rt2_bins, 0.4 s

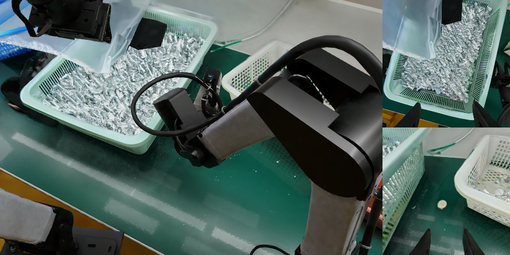R 349 -25 59, 88 -17 -44, -20 -98 -2, 37. L 310 196 275, 45 -5 -89, -9 -100 1, 62. Camera -105 -29 611, 57 6 -82, 10 -99 0

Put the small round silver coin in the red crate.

0 143 129 114 129 127 129 149 128 128 128 128 128 128 83
